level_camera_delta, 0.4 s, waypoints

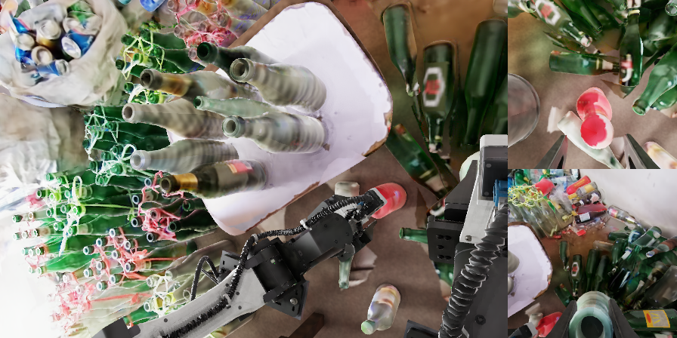R 18 435 -19, 2 65 76, 100 0 -3, 30. L -183 718 -112, 33 90 29, 67 0 -74, 53. Camera 694, -50 86 -4, 86 50 0

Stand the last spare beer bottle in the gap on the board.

R500500500500500500494 L468482462495528510501
